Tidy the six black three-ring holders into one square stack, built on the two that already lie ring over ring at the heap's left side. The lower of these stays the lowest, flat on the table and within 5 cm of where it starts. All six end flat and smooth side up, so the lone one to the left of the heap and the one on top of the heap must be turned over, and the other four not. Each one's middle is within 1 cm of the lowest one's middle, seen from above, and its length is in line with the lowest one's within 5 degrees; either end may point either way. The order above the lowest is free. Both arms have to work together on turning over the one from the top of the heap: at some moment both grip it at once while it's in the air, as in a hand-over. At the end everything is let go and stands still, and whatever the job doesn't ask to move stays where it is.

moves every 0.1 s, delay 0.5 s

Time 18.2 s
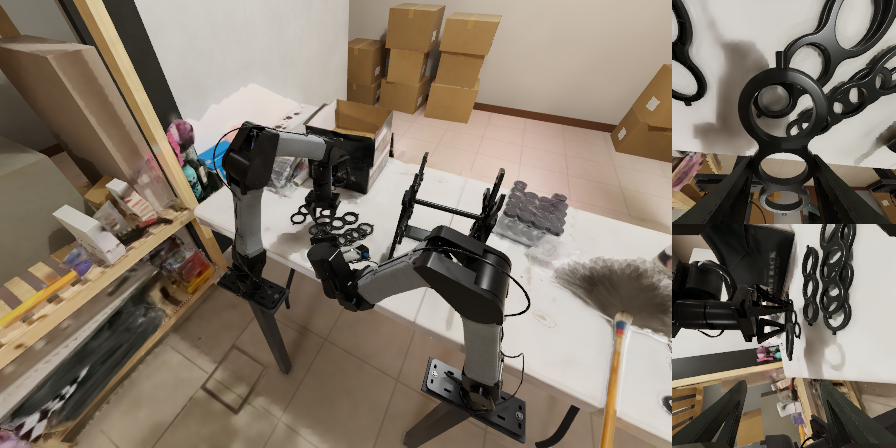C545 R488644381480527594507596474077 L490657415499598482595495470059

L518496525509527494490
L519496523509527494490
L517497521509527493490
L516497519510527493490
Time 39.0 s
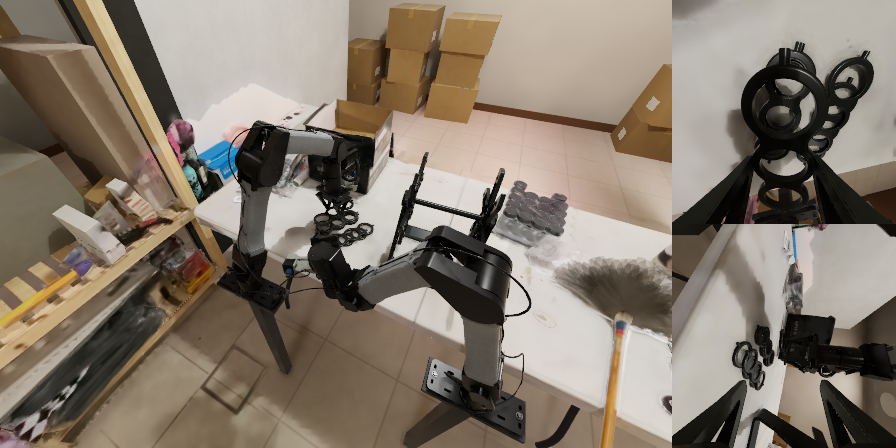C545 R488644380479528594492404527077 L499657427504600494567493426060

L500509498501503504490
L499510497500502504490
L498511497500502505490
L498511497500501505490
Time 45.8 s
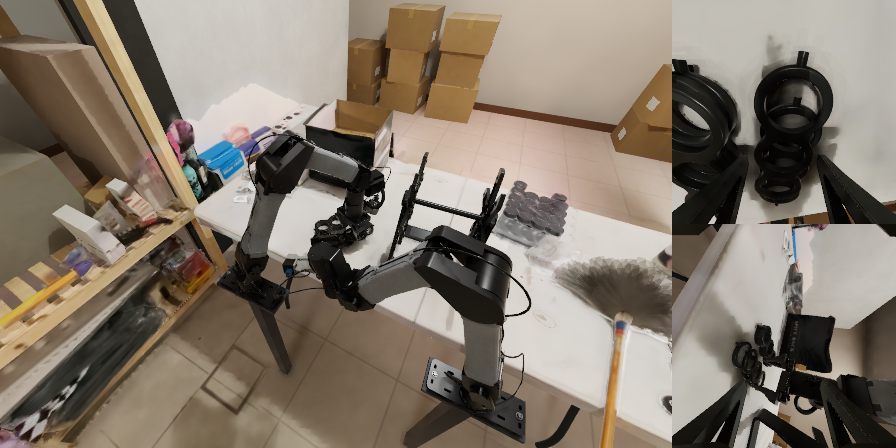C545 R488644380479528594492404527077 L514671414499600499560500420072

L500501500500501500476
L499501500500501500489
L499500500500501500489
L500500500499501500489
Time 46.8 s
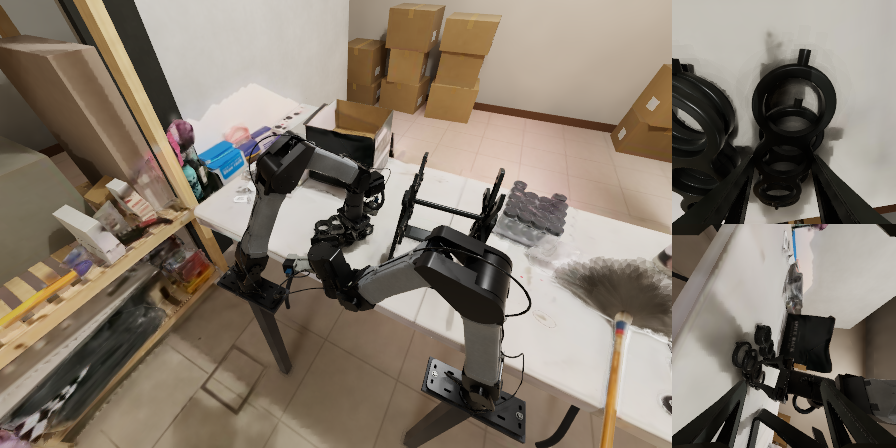C545 R488644380479528594492404527077 L513672414498600499560500420059

L485465533504501489490
L485473528504502490490
L486479525503503490490
L484483525503502490490
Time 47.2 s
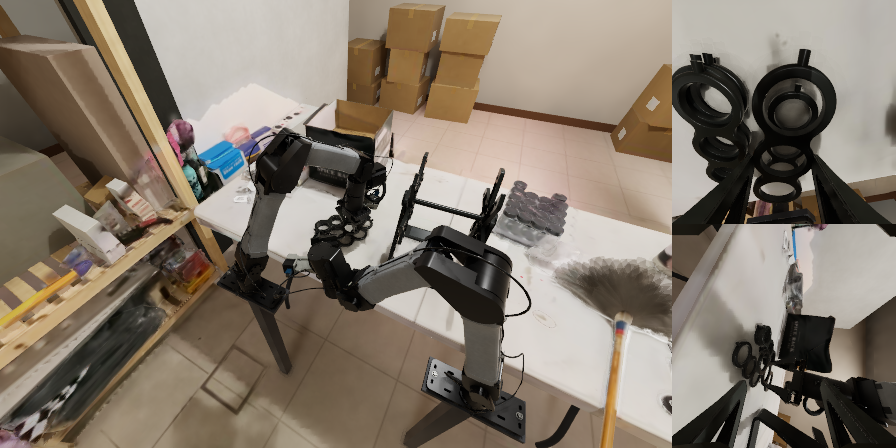C545 R488644380479528594492404527077 L512664416494600496560500420059

L489484518503502492490
L494492506502503496490
L500497499501503498490
L500500498
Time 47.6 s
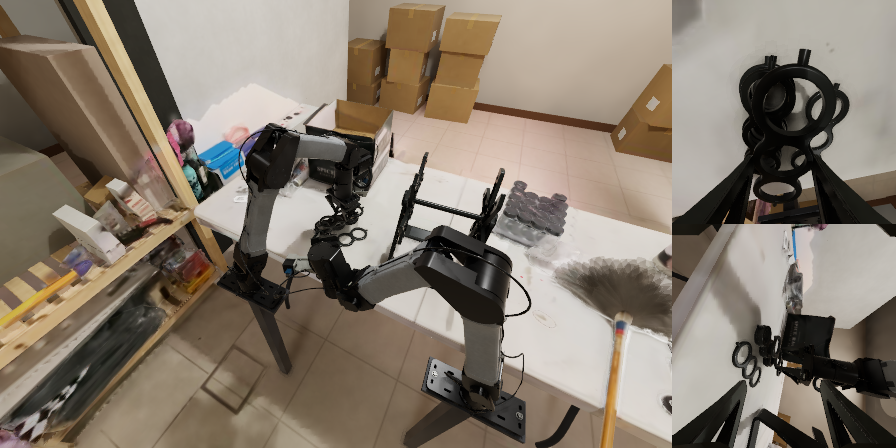C545 R488644380479528594492404527077 L504659425499600497562499422059

L500500499501502499490
L499501498501502501490
L500501499
L501504498501502502490
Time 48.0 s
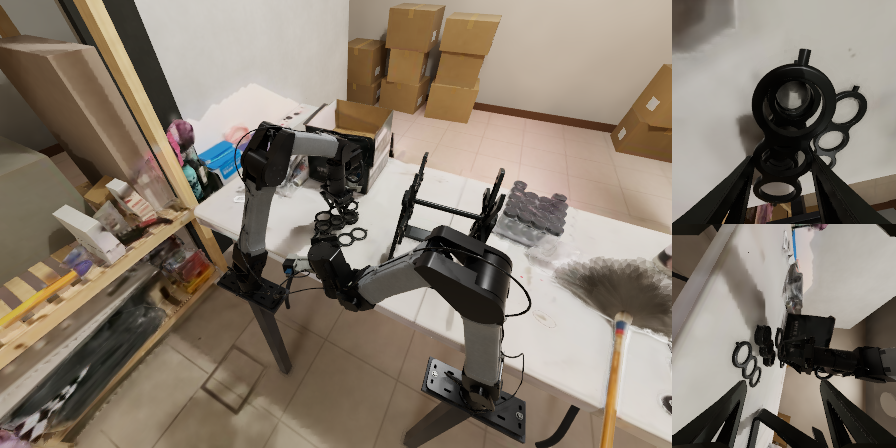C545 R488644380479528594492404527077 L501660430502600498563498422059

L500506498
L499507498500501502490
L499505498
L499502499
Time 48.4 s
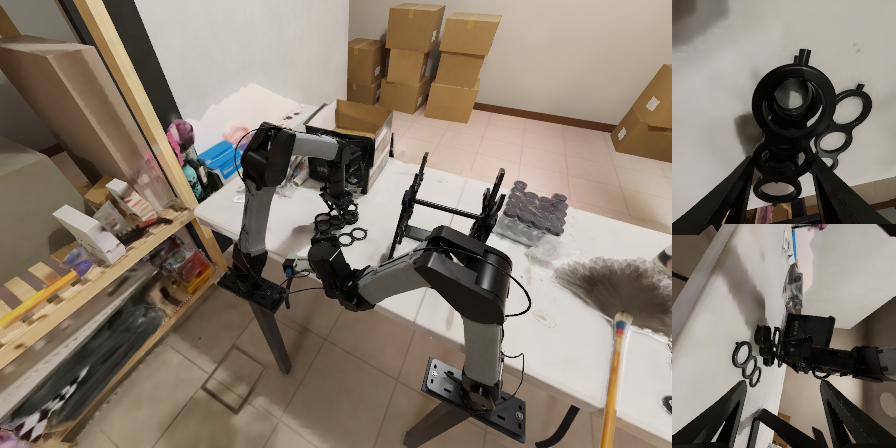C545 R488644380479528594492404527077 L500661430501600498562498422059

hold
hold
hold
L501505500
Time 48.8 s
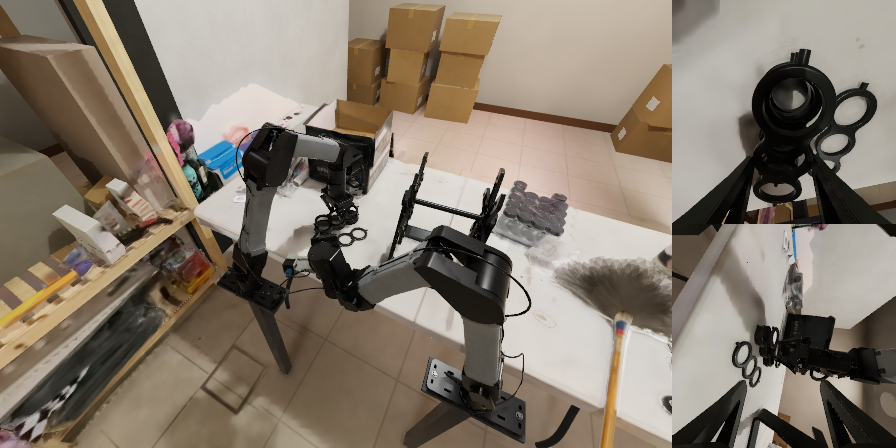C545 R488644380479528594492404527077 L501663429499600499561499421059

L502509500
L501511500
L499510499
L499506499
L500503499
L500502500500500500521
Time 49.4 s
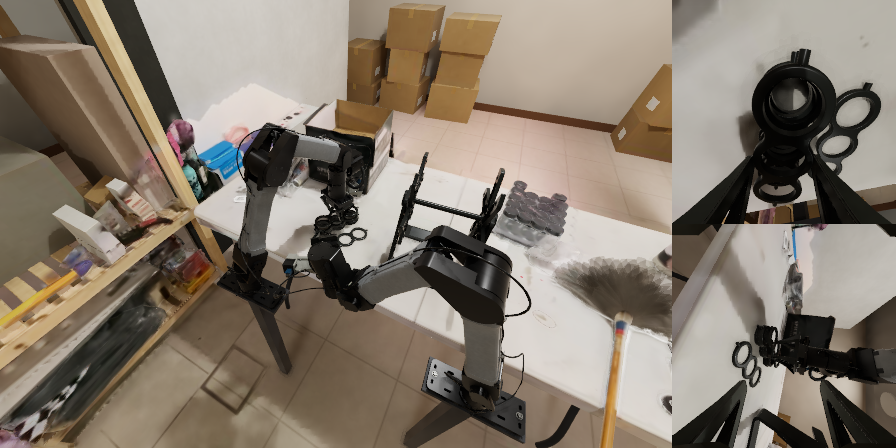C545 R488644380479528594492404527077 L501664429499600499561500421059

L500501500500500500521
L500501499500500500514
hold
hold
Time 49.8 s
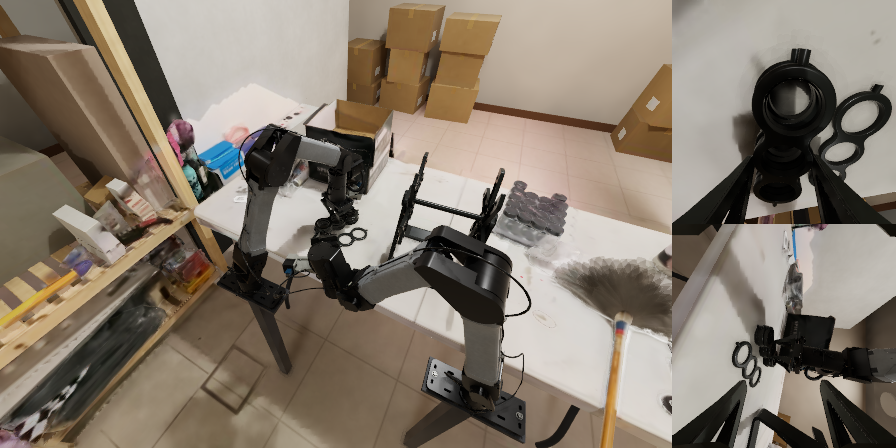C545 R488644380479528594492404527077 L501667429499600499561500421059

hold
L503482503
L505465506
L512462502501494497500
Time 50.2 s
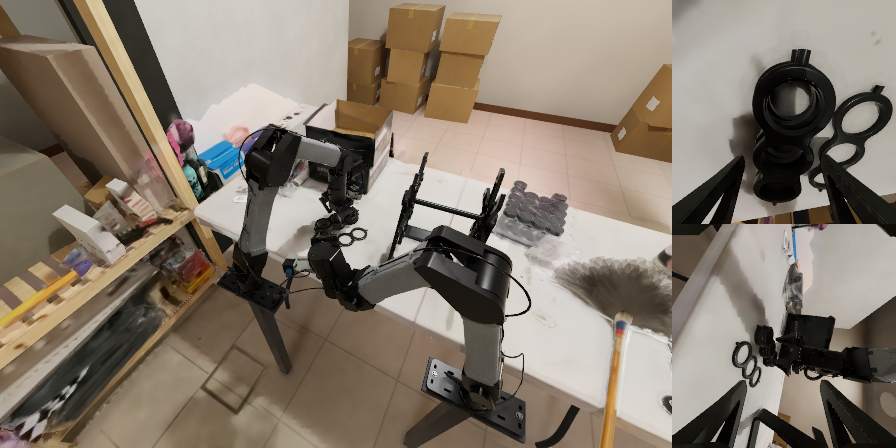C545 R488644380479528594492404527077 L501667429499600499561500421079

L518469497503489493500
L517479479501485493500
L519479468501484493500
L514479471501486493500
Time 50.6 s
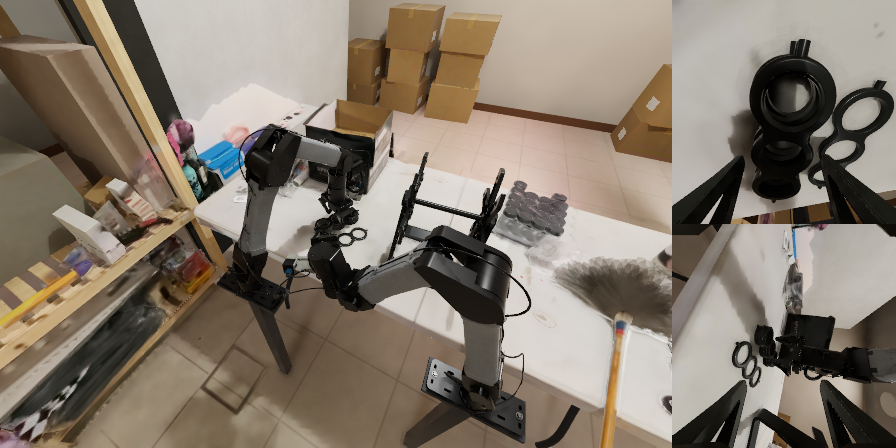C545 R488644380479528594492404527077 L500666428497600496561499421079

L514485473501486492500
L512491475500485492500
L510493473499486493500
L508491481499490494500
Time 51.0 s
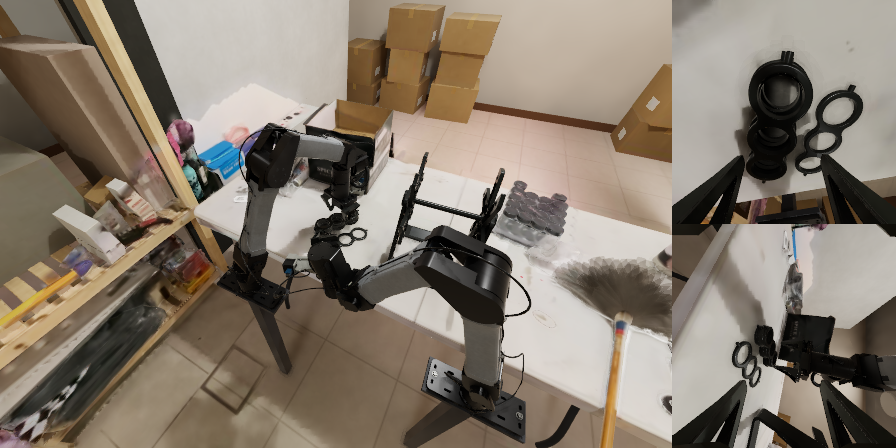C545 R488644380479528594492404527077 L503661425497600497567499426079

L505494490500493497500
L503498496501496499500
L501501496
L500503497501499501500
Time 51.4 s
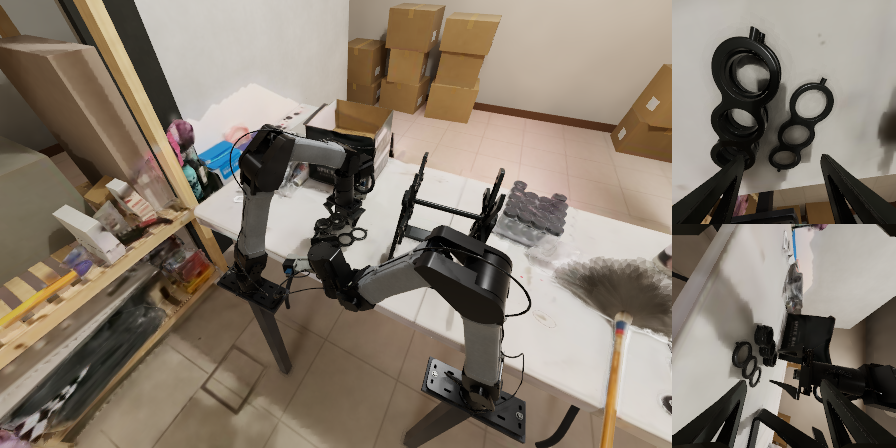C545 R488644380479528594492404527077 L507660415502600498576497435079

L499504498
L499504499502500502500
L498507498501500503500
L497508498501500503500
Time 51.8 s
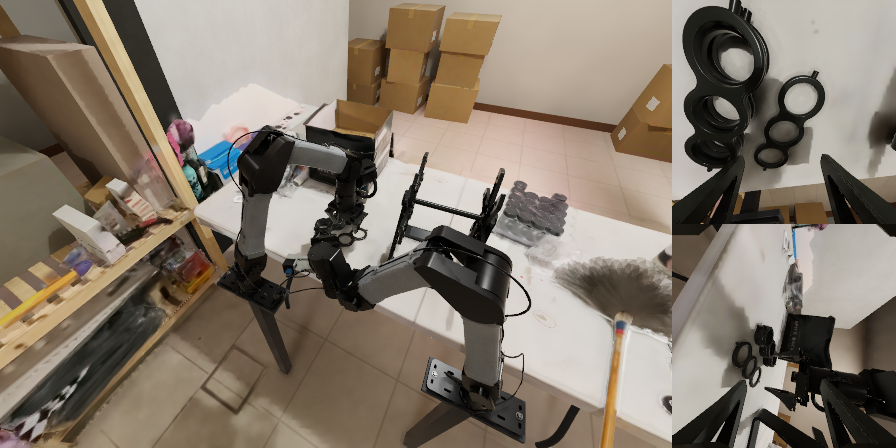C545 R488644380479528594492404527077 L508661411503600497580496440079

L498507499501500503500
L498504500
L499502501
hold
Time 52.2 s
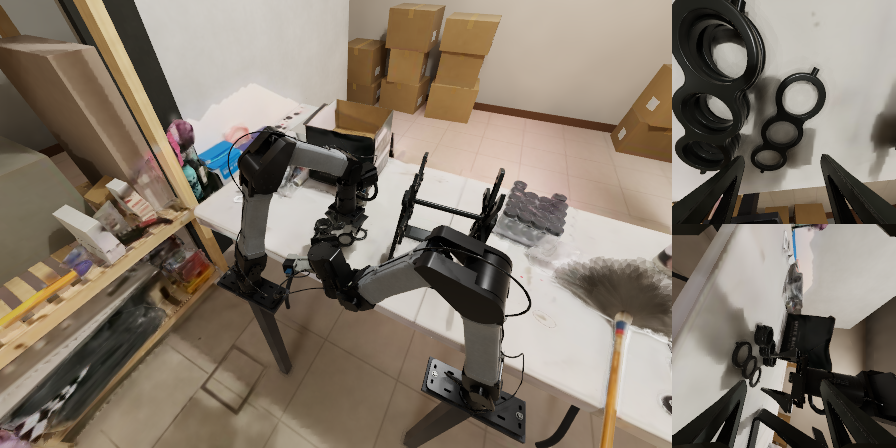C545 R488644380479528594492404527077 L508663410501600498580497440079

hold
L499515500
L499530500
L496531497
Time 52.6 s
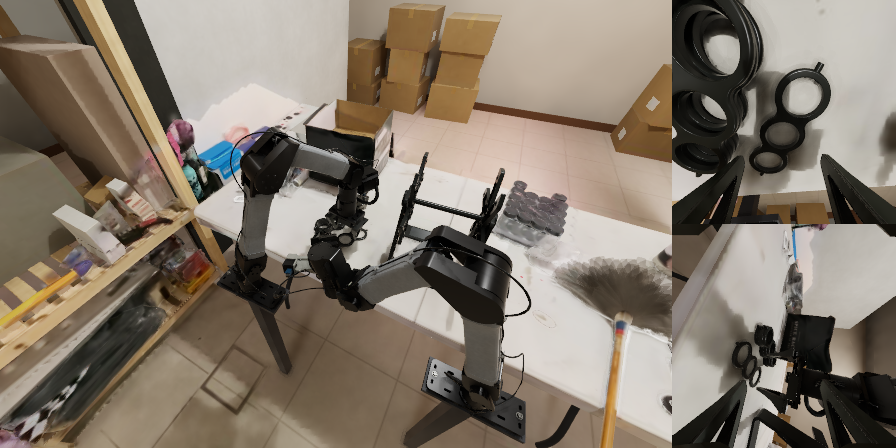C545 R488644380479528594492404527077 L508665409499600498580500440079

L495524496
L498511499
L500506500
L500504500
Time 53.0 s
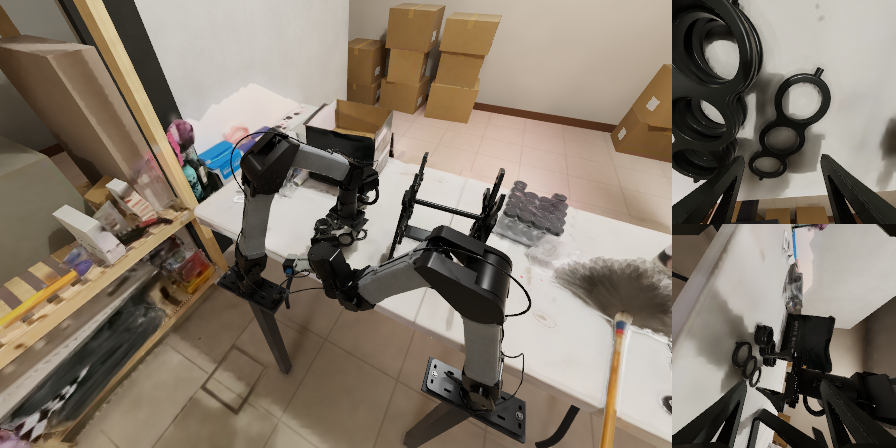C545 R488644380479528594492404527077 L509667410501600500580499440079

L499502500
L500502500500500500468
L500502500500500500468
L498502500500500501485
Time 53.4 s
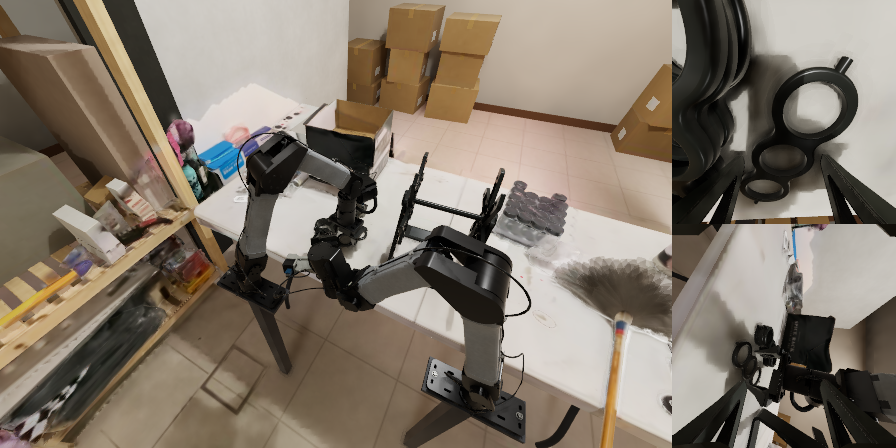C545 R488644380479528594492404527077 L507674409499600499580500440079

L498502500500500501489
L498502500500500501489
L499502499500500501489
L502478502
L505454504
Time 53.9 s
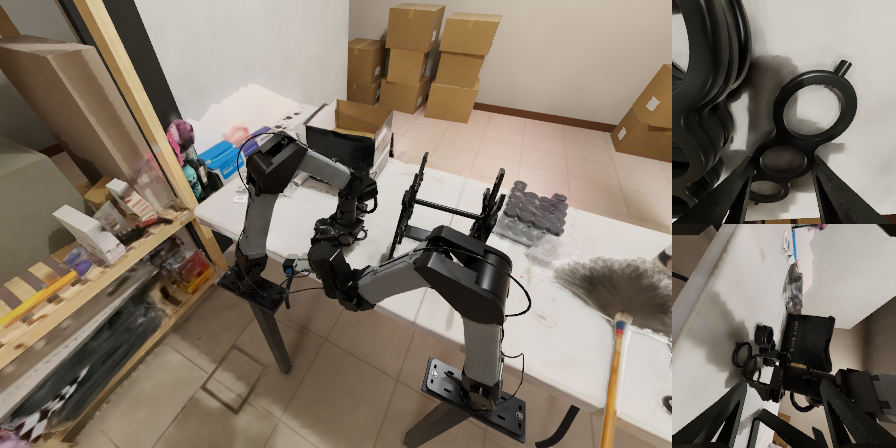C545 R488644380479528594492404527077 L508674409499600499580500440059

L506441516502500496490
L510438530505499490490
L500448537505500489490
L494457545504500489490
L493467538503501490490
L493476537503502491490
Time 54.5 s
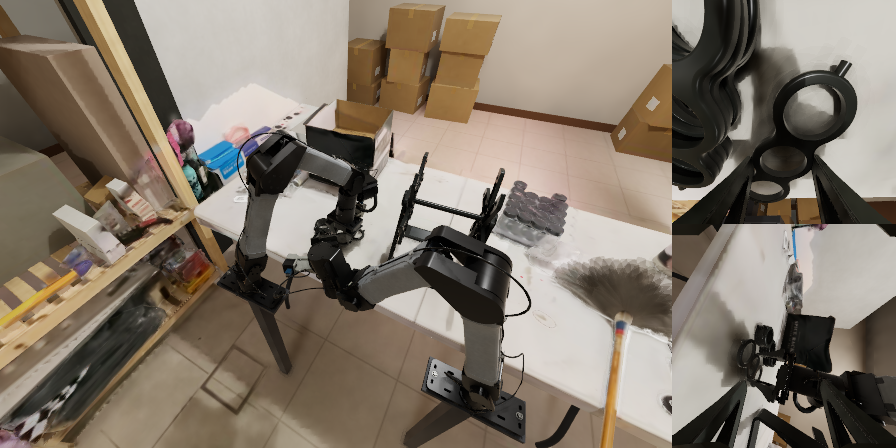C545 R488644380479528594492404527077 L506667409493600495580503440059

L493484534503503491490
L493487534502503492490
L496489526502503493490
L502496516501503496490
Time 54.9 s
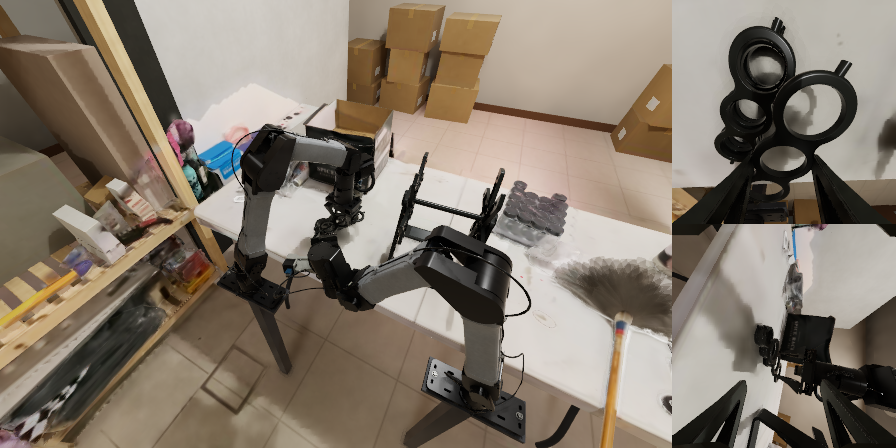C545 R488644380479528594492404527077 L504657420498600498582500443059

L505503508501503498490
L505506505500502500490
L504505504
L502505503500501501490
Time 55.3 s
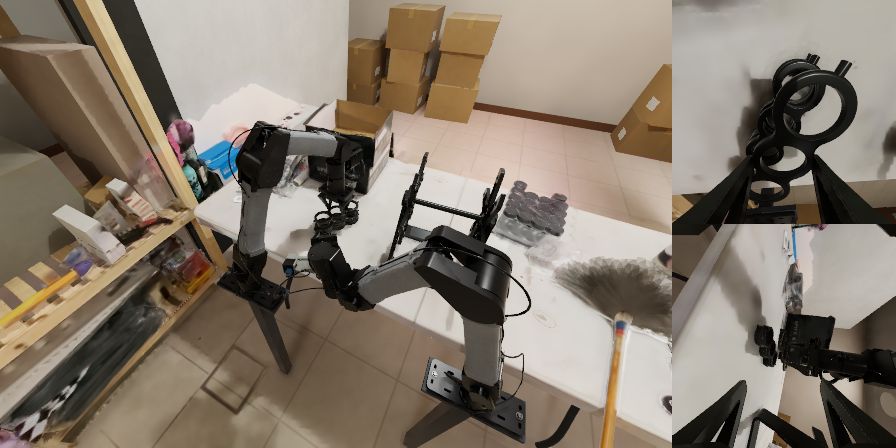C545 R488644380479528594492404527077 L500656427502600499582498443059

L502504502
L502505501501502502490
L501506499
L500507498500501503490
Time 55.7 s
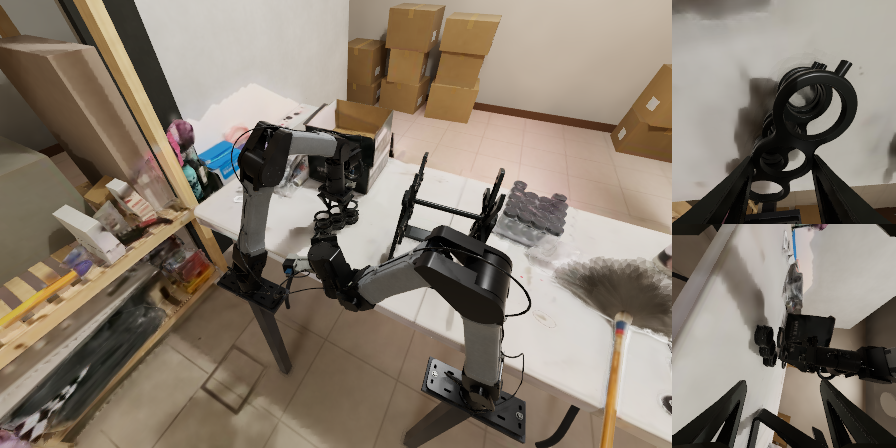C545 R488644380479528594492404527077 L500659429502600498581497442059

L499505499
L499503500
hold
hold
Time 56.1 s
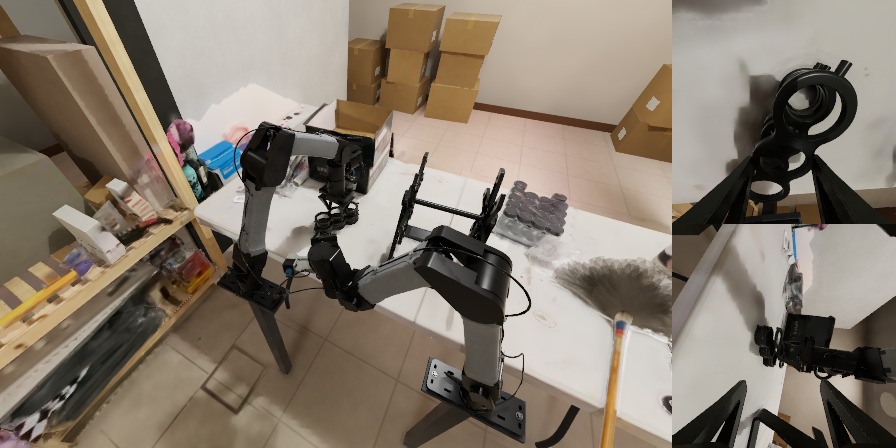C545 R488644380479528594492404527077 L501660429501600498581498441059

hold
L500504500
L500509500
L500512500
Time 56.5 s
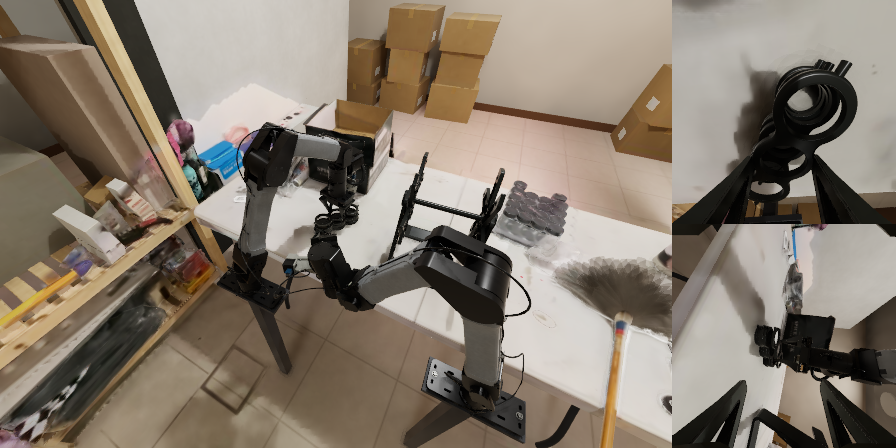C545 R488644380479528594492404527077 L501662429499600498581500441059

L499511498
L499507499
L500503499
L500502500500500500521
L500501500500500500521
L500501500500500500514
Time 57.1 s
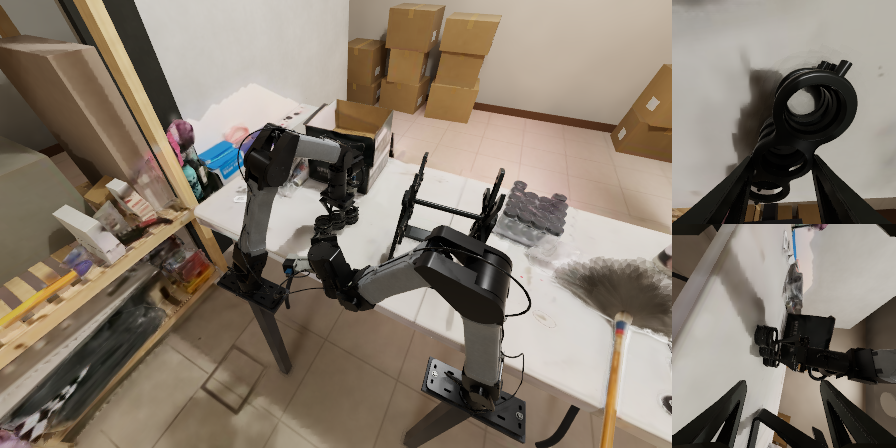C545 R488644380479528594492404527077 L501665429498600498581500441059

hold
hold
hold
L503484503
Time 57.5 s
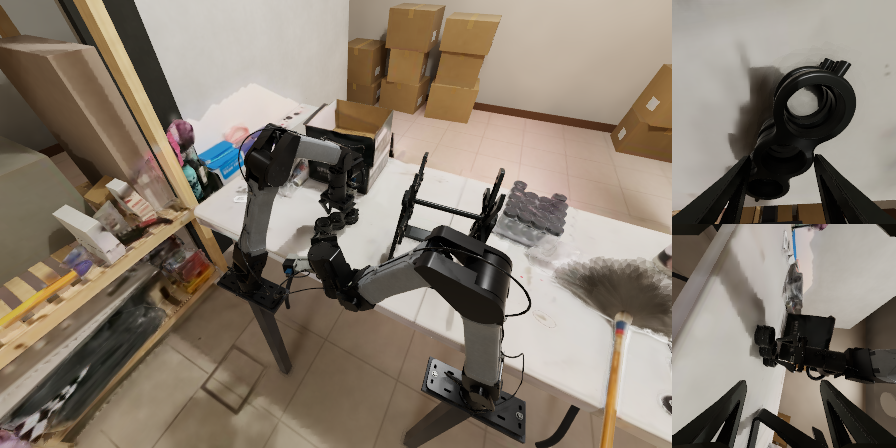C545 R488644380479528594492404527077 L501665429498600498581500441072

L505466506
L508448509
L511437512505500496500
L509454510505500496500
L508472508505500495500
L505484505504500496500
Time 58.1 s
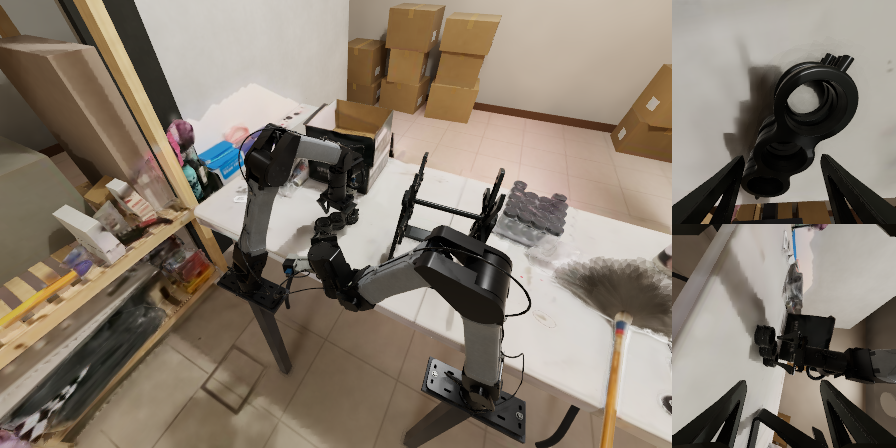C545 R488644380479528594492404527077 L500664428496600496581501441079

L503485504503500497500
L503485503503500497500
L503485504503500497500
L503486504503500497500
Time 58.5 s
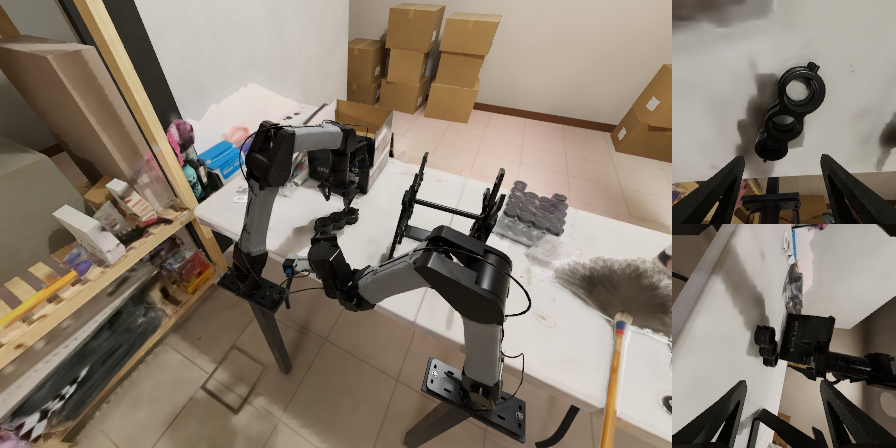C545 R488644380479528594492404527077 L502651430496600496581501441079

L504485504503500497500
L504485504503500497500
L504486504503500497500
L504486504503500497500
L504486504503500497500
L504486504503500497500
L504485504503500497500
L504486504503500497500
L504488504503500497500
L503489503503500497500
L503489503503500497500
L503489503502500497500
L502489502502500497500
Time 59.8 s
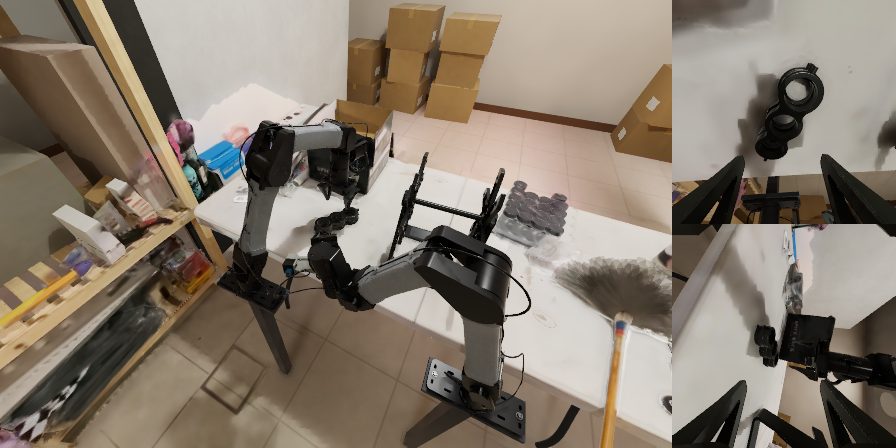C545 R488644380479528594492404527077 L501650430496600496581501441079

L503489503503500497500
L503489503503500497500
L502489502502500498500
L502489502502500497500
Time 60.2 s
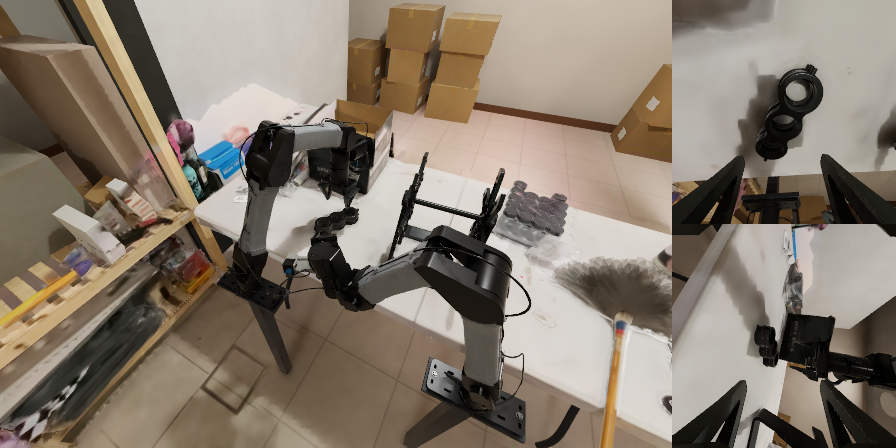C545 R488644380479528594492404527077 L502650430496600496581501441079

L503489503503500497500
L503489503503500497500
L502489502502500498500
L502489502502500497500
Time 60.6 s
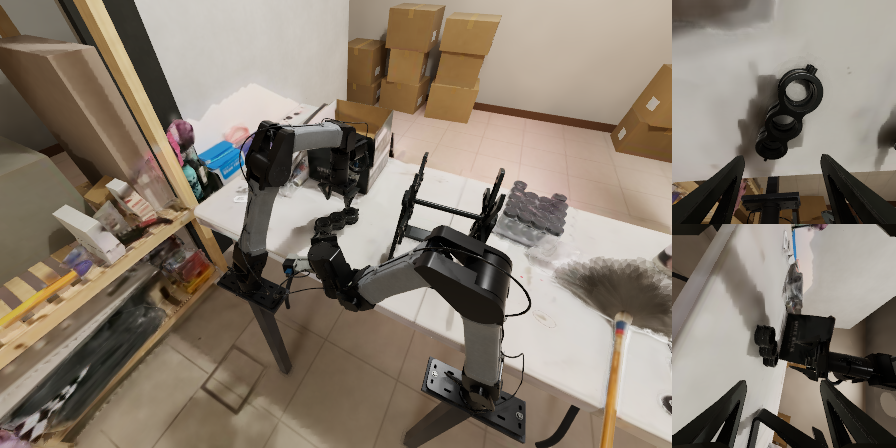C545 R488644380479528594492404527077 L502650430496600496581501441079

L503489503503500497500
L503489503503500497500
L502489502502500497500
L502489502502500497500
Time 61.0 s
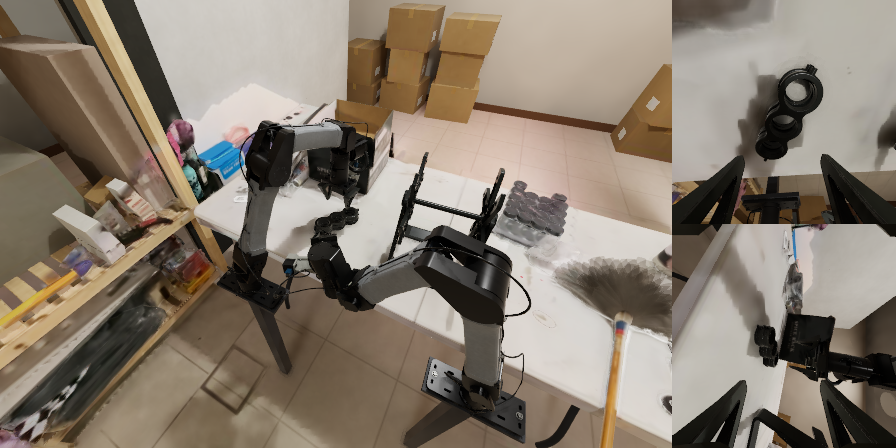C545 R488644380479528594492404527077 L502650430496600496581501441079

L502489502502500497500
L502489503502500497500
L502489502502500497500
done
